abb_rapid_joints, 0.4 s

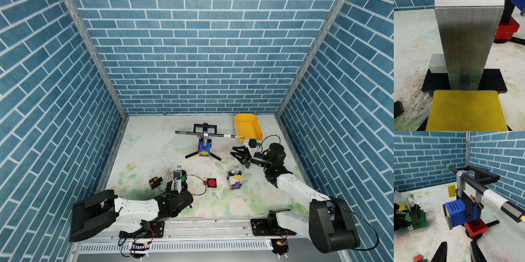R joints 7 67 27 30 -57 -9, 292 -131 210, 44 89 -11, 90 -45 0, 27. L joints -69 69 13 8 -53 -42, 206 141 58, 89 -9 -45, -10 -100 0, 54. Camera -127 61 877, 64 -2 -77, -2 -100 1
T_ROB_R: MoveAbsJ [6.6,67.4,27.0,30.3,-56.5,-9.1], vmax, fine, tool0;
T_ROB_R: g_MoveTo 26.7;
T_ROB_L: MoveAbsJ [-69.1,69.4,12.9,7.7,-53.5,-41.9], vmax, fine, tool0;
T_ROB_L: g_MoveTo 54.0;

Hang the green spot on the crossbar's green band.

T_ROB_L: MoveAbsJ [-57.9,62.1,29.9,-5.3,-46.4,-28.8], vmax, fine, tool0;
T_ROB_L: g_MoveTo 12.8;
